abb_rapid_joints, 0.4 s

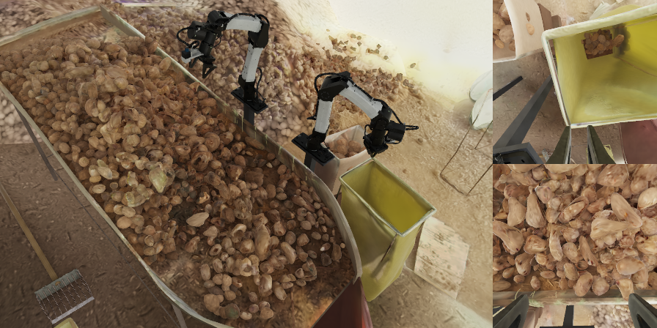R joints -13 76 98 -83 -6 -10, 275 -276 312, 48 -1 -87, -2 -100 0, 94. L joints 116 89 60 -59 -3 -48, -123 466 77, -6 1 -100, 28 96 -1, 16. Camera 1114 997 1516, -42 -47 -78, -75 66 0
T_ROB_R: MoveAbsJ [-13.5,76.5,98.4,-83.5,-6.1,-10.4], vmax, fine, tool0;
T_ROB_R: g_MoveTo 94.0;
T_ROB_L: MoveAbsJ [115.5,88.8,59.9,-59.0,-3.1,-48.2], vmax, fine, tool0;
T_ROB_L: g_MoveTo 16.3;

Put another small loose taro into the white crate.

T_ROB_L: MoveAbsJ [85.2,81.3,67.4,-72.2,-4.5,-57.5], vmax, fine, tool0;
T_ROB_L: g_MoveTo 15.6;
